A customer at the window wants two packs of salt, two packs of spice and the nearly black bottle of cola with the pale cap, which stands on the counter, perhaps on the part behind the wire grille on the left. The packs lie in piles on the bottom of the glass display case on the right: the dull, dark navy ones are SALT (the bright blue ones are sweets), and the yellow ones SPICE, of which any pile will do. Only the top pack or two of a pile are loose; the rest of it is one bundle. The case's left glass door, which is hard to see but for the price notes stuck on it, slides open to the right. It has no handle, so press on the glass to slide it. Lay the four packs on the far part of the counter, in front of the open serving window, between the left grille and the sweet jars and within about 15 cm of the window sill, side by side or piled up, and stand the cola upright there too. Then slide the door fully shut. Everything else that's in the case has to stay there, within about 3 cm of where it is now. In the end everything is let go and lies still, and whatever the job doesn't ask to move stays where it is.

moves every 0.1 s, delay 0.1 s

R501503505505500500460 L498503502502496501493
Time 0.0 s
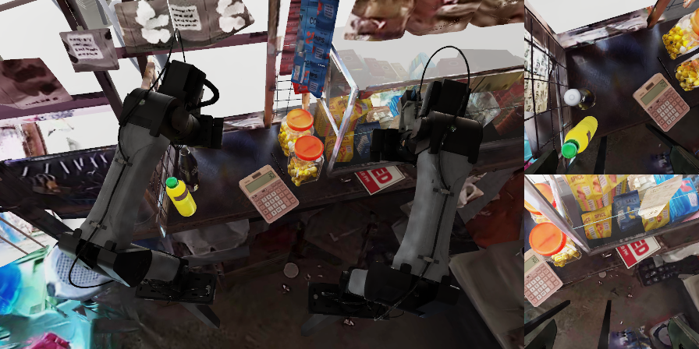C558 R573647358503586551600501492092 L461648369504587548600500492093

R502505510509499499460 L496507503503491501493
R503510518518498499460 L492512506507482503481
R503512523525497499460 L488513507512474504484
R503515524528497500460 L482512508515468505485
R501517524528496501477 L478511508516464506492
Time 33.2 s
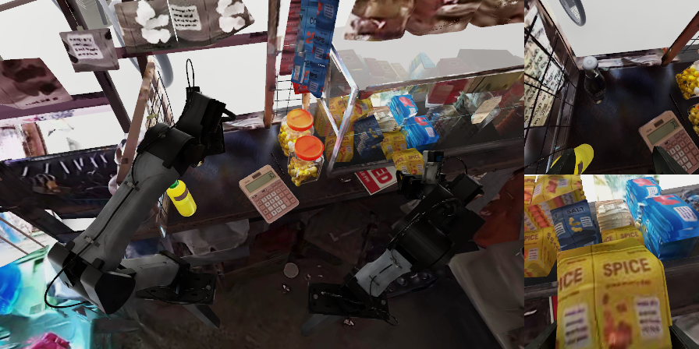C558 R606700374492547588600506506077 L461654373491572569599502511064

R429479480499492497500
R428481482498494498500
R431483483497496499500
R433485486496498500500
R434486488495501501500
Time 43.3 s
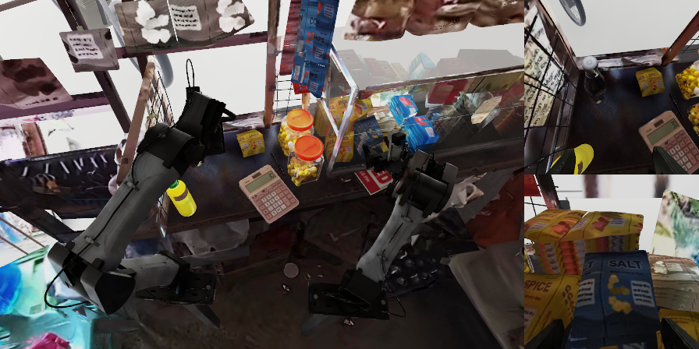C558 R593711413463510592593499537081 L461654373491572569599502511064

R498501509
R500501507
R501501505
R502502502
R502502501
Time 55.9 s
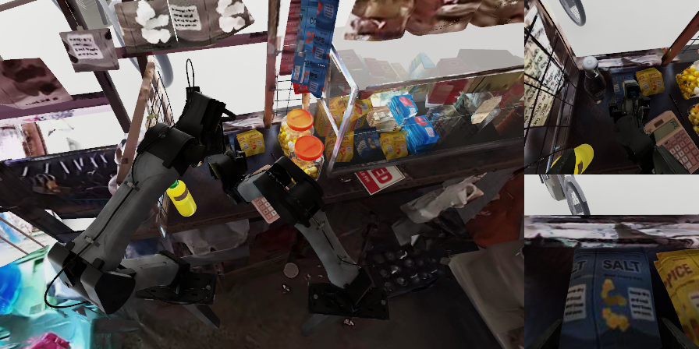C558 R469725409482544588598499521076 L461654373491572569599502511064

R504469473
R510452467503499502500
R515436465506499503500
R521418466510500506500
R524408468513500507500
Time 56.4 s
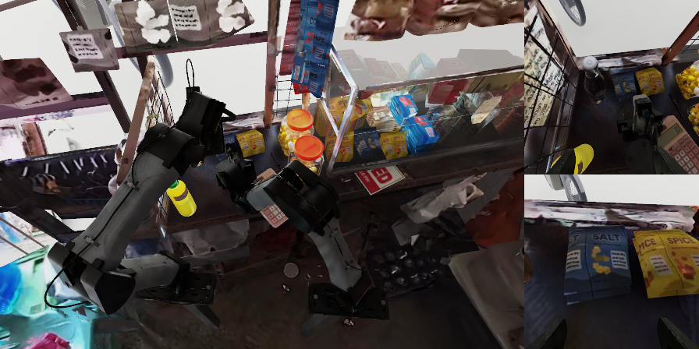C558 R479717395483547587597496522076 L461654373491572569599502511064

R529411468513500506500
R533418468512500505500
R541429469511500504495
R548436471511500504495
R557445474511499504490
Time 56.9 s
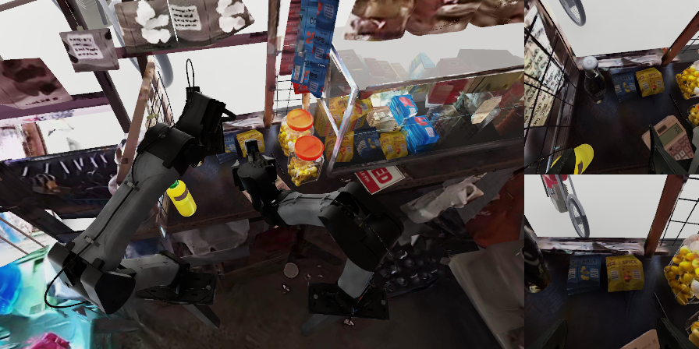C558 R495691382481537591598497521072 L461654373491572569599502511064

R563452477511499504490
R563457476510497504490
R560459475510496503490
R558458475511494503490
R556458475512493503490
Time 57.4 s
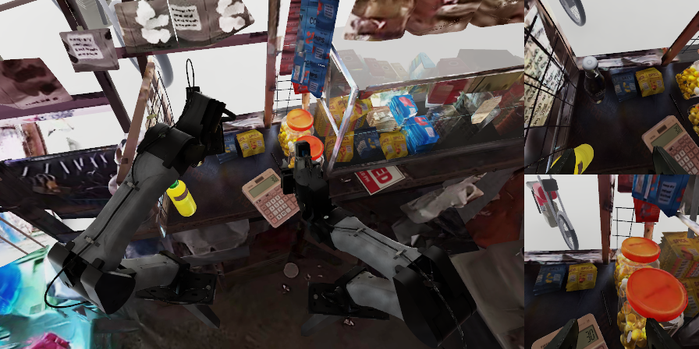C558 R528678374486528595599499515053 L461654373491572569599502511064

R554461476511491502490
R551463477511490502490
R548468484511487501490
R544472489511485501490
R542477498510483500490
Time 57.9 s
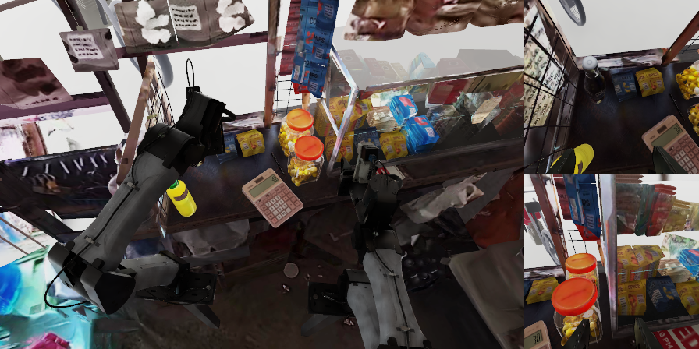C558 R563669368494519598600502506034 L461654373491572569599502511064

R541477506510482499490
R543476512510482498490
R547471516511484496490
R551470517511486495490
R554470518511488495491
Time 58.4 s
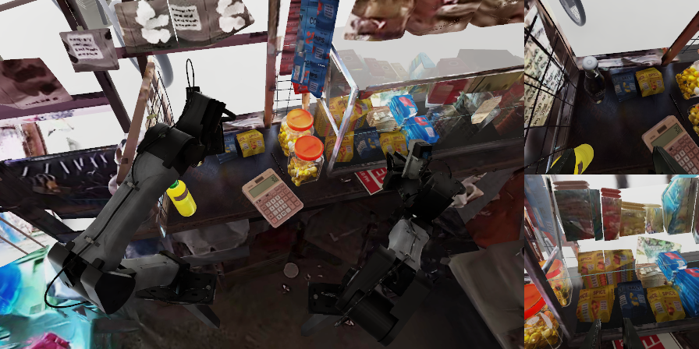C558 R590671375486515598599507513015 L461654373491572569599502511064

R557472518510490495493
R560474518509491495494
R562474518509493495495
R564474518509494495500
R564475518508494496500
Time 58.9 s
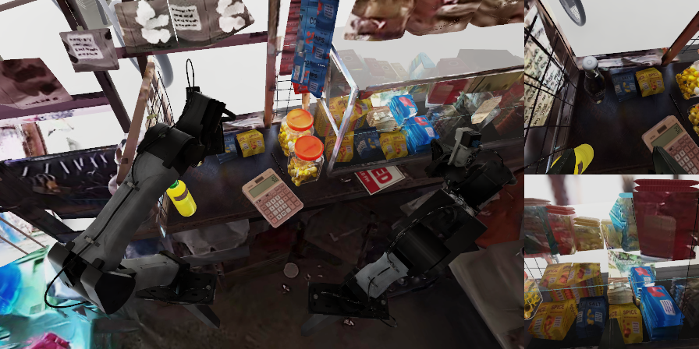C558 R620670385483507598598505517000 L461654373491572569599502511064

R564475519507495497500
R557475523507495497500
R550475527506496497500
R539477532504496497500
R533478534503497498500
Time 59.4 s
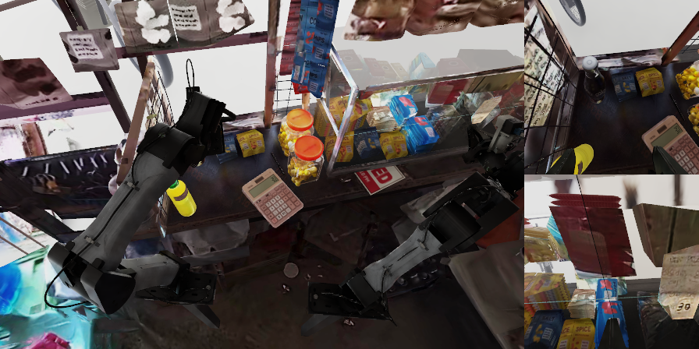C558 R647669397481503598598505519000 L461654373491572569599502511064

R522478528503497497500
R512478523503497497500
R502478515503497497500
R497478510503498496500
R495479506503498497500
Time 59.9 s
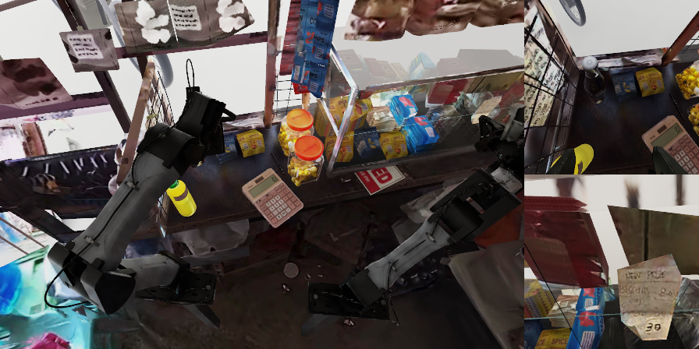C558 R654669403480502598598505520000 L461654373491572569599502511064

R495479506503498497500
R495479506503498497500
R495479506503498497500
R495482505503498497500
R496487502502499498500
R498491500
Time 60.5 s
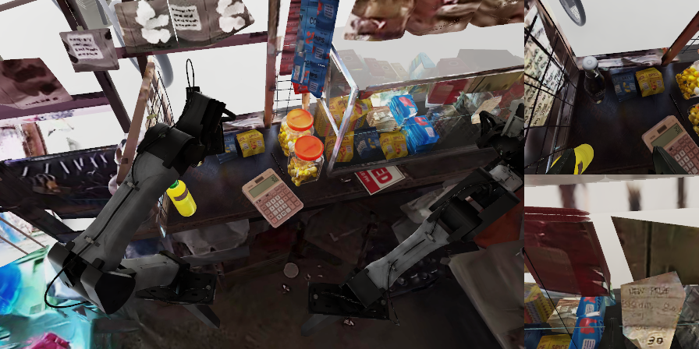C558 R653666405479501598598503521000 L461654373491572569599502511064

R499493499
R499493499
R499493499
R499493499
R499494499
R499494499
R499494499
R499494499
R499495499
R499495499
R500497499
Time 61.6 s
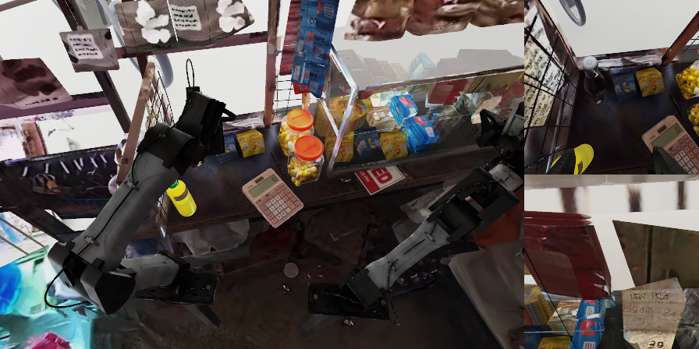C558 R653665405479500598598502521000 L461654373491572569599502511064

hold
hold
hold
R499501509 L511507495498504502495
R497501517 L521513490497509504495
R494503521 L539527480495518508492
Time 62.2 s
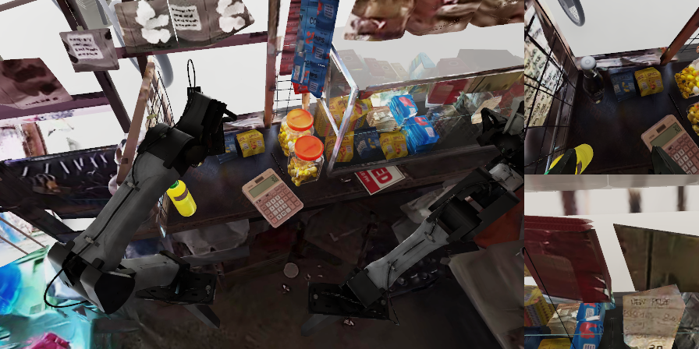C558 R652662406478499598598500522000 L465655372494572569600502507060

R493510522 L550539474493524511492
R487517522497501503500 L558543471493528513492
R479518526497502504500 L559543471493529514492
R468519533497502504500 L558545471493530514492
R456520540497501504500 L557546470493530514492
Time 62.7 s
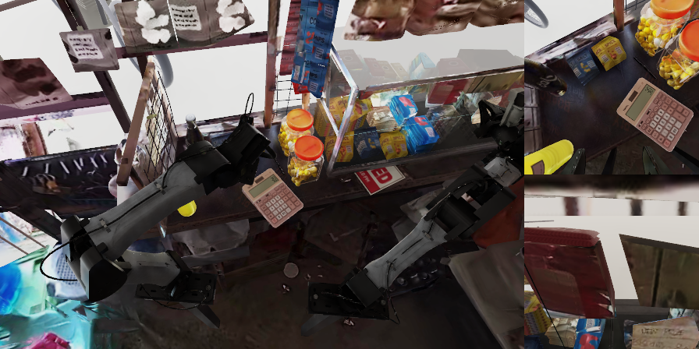C558 R650660409480499598598499520000 L489670361508579561594514469045

R446520542497499503500 L554550469493529513492
R436520545497496503500 L553555468493528513492
R423520539497492503500 L548560469493525512492
R411520534497488503500 L545563469493524511492
R395520528497484503500 L540565470493522511492
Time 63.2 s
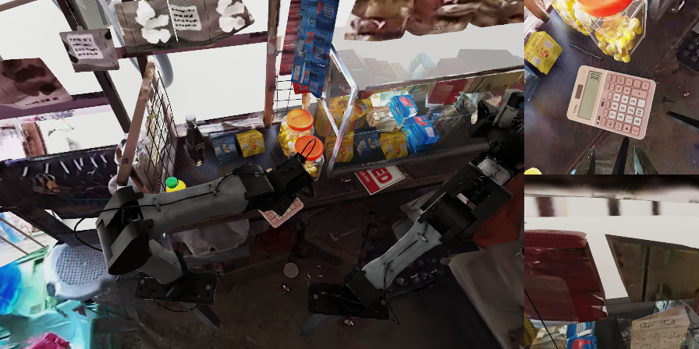C558 R648660408498498600600499502000 L512691351517585550575522437030

R385520523497480503500 L537565471493522511492
R380519520496478503500 L525562479495516508492
R380519517496477503500 L514559486496511506492
R381518514497476503500 L503554493497507505492
R382518511497476502500 L499551496497505505493
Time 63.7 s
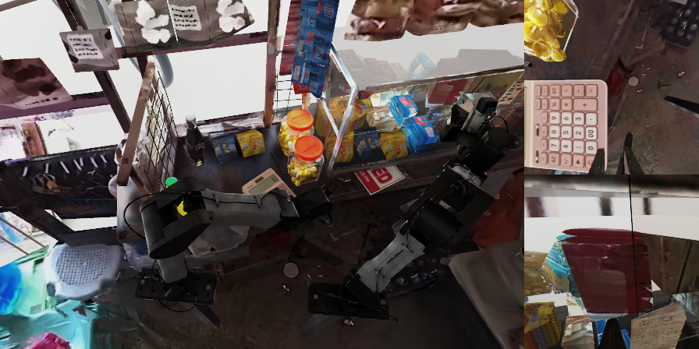C558 R626660403501498600600499499000 L524715346520588543561523424014

R384517509497477502500 L497541496498504504494
R386516507497477502500 L496531497498503504495
R388516506497478502500 L496518497498502503495
R390515504497478502500 L497511497498502502500
R392515503497479502500 L497508497
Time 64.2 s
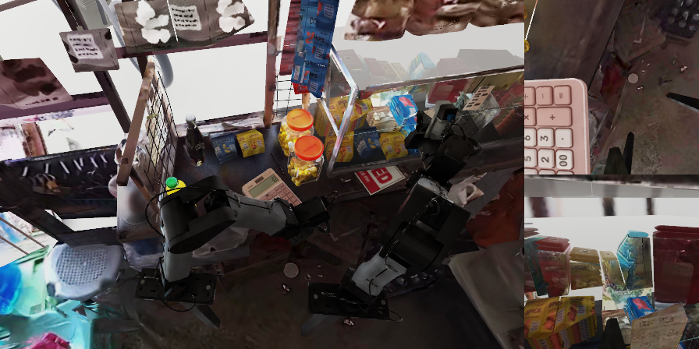C558 R600660398498498600600500502000 L524724346519589542559524423000

R395514502497479501500 L497508496
R399513501497480501500 L497507496
R402512500496480501500 L497507497
R414513493496481501500 L497506498
R426513486497481500500 L498505498
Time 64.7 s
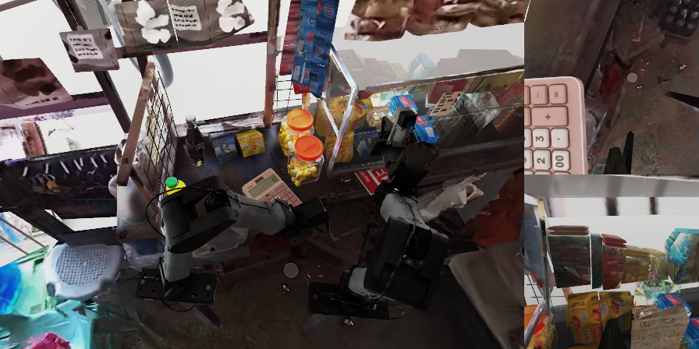C558 R575660393495499600600500505000 L524726345519590541558523422000

R446514475497483500500 L499502499
R470517465496488501500
R497523458494495501540
R510524458494497501540
R512523465494498501540
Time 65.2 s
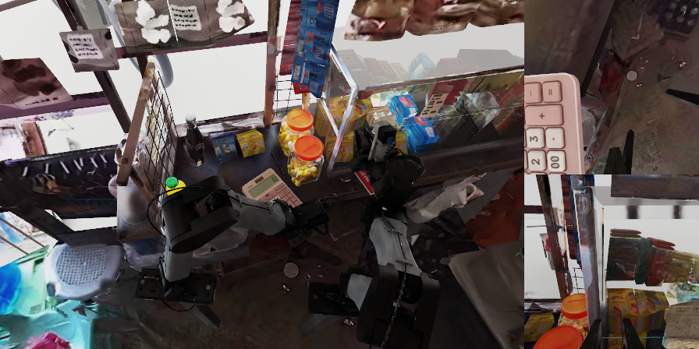C558 R564657378481496598598498519039 L523726345518590540557523421000

R507523473494496502540
R501524485494496502540
R499524494493496503523
R499525499493497503509
R501524500493499503500
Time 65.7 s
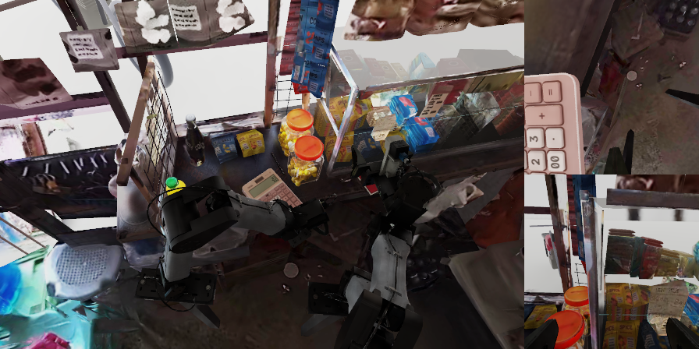C558 R566657372478496598598497521091 L523726345518590540557523421000

R502523500493500503500
R502523500494500503500
R502520500495500503500
R502513501496500502500
R501504501
